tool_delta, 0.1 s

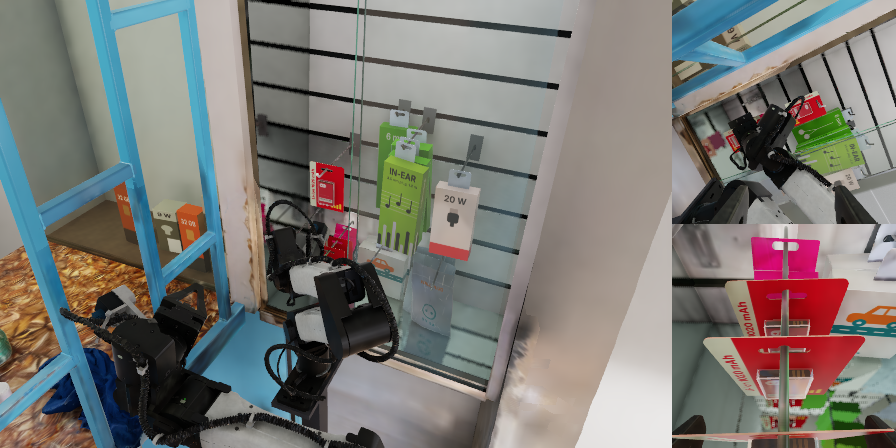R -33 745 999, 36 47 80, 91 1 -41, 93. L -228 547 649, 16 -3 99, 44 -89 -10, 53. Camera 847, 0 53 85, 100 0 0

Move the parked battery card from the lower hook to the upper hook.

R498499501500499499501 L500500500500500500501
